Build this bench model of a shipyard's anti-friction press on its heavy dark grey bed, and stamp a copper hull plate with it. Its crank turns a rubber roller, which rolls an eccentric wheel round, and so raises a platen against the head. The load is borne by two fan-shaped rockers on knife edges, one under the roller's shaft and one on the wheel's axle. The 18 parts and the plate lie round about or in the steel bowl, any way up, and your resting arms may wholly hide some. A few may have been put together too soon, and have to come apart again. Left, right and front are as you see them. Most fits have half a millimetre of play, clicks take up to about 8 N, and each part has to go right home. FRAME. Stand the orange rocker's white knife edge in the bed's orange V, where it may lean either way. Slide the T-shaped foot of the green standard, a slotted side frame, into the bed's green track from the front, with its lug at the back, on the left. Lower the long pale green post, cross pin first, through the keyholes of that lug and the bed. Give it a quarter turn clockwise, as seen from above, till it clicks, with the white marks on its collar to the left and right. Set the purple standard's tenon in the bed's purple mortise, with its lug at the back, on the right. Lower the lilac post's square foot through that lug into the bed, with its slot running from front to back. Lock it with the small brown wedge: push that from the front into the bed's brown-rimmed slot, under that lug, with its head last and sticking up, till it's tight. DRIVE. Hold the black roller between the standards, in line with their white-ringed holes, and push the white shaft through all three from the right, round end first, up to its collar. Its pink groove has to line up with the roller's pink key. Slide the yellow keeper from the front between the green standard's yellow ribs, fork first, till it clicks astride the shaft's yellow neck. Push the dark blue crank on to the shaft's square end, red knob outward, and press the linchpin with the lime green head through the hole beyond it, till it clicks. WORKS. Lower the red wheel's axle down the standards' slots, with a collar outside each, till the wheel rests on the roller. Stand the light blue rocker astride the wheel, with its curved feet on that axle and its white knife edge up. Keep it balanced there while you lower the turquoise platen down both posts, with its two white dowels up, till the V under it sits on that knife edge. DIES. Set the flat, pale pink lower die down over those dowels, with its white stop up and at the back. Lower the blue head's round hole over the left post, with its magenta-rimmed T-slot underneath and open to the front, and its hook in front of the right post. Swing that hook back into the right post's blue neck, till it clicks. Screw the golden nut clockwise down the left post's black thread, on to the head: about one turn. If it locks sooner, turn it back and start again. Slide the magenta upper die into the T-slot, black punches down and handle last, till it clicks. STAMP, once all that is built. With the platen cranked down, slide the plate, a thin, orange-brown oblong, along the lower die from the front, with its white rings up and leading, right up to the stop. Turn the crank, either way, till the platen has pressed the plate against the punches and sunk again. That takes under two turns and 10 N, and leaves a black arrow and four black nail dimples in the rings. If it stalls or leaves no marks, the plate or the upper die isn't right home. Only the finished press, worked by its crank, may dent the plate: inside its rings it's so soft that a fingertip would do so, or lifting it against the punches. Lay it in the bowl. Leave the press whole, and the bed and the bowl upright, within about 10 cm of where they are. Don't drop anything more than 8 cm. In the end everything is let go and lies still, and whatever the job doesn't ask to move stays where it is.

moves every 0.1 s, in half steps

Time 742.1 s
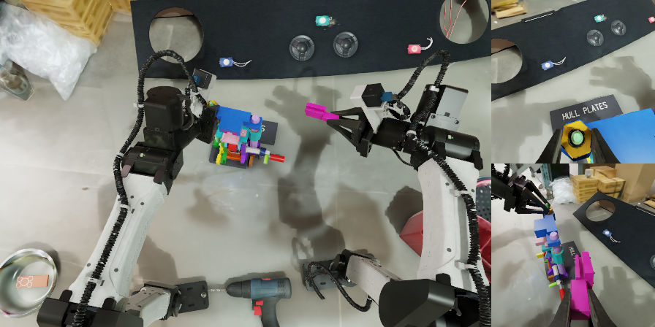C572 R545635319419536546549501587016 L480645334540555574588501452029

L526518467496592498490
L521518472496584498490
L515516476496576498504
L510514487498556498500
L502510496502542498500
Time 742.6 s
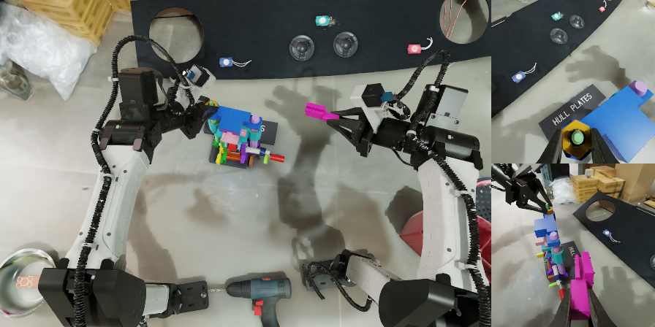C572 R545635319419536546549501587016 L481645334564556553565498424028

L502510496504528498500
L502510496504520498490
L502510496504516498490
L502510498504516500504
L502510498504516500500
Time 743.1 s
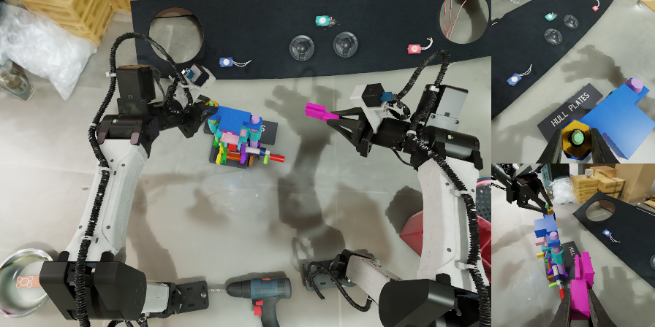C572 R545635319419536546549501587016 L481645334566556550561497421029

L502510498504514498490
L502510496504512498490
L502510498504510500490
L502510498504508500490
L502508498
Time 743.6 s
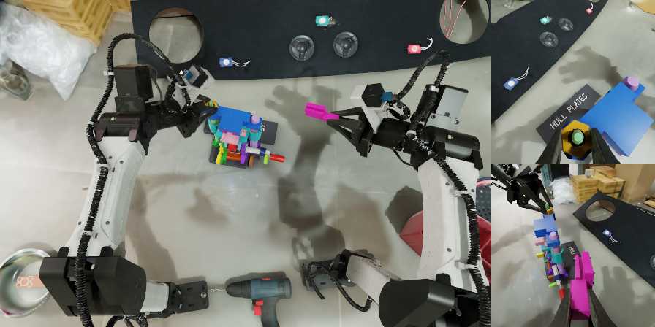C572 R545635319419536546549501587016 L481645333570554548558498418029

L502508498
L502508500
L502508500
L500500500500500502490
L500494500498498500490
